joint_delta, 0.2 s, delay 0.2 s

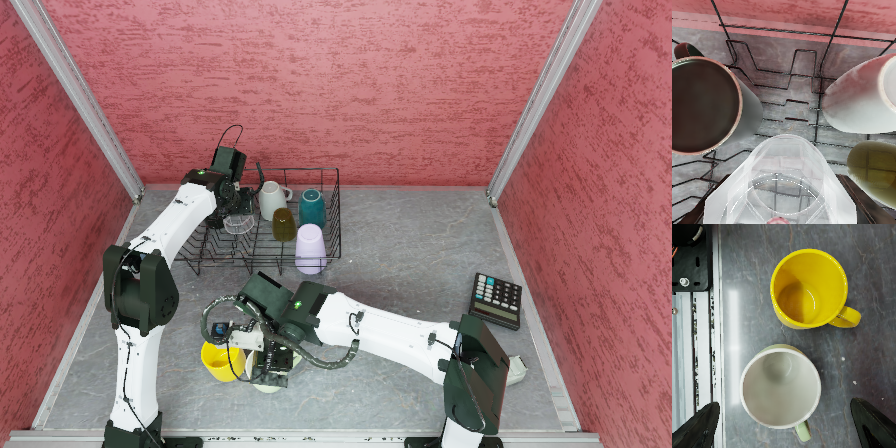R joints 64 99 85 -52 -9 -25, 154 78 150, 1 42 -91, 100 1 2, 98. L joints -15 129 122 -53 -13 -18, 550 202 137, 52 10 -85, 13 -99 -3, 69. Camera -107 -58 879, 63 -1 -78, 0 -100 1

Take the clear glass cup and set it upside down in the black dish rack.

R503510507494490507501 L498460456547496500459
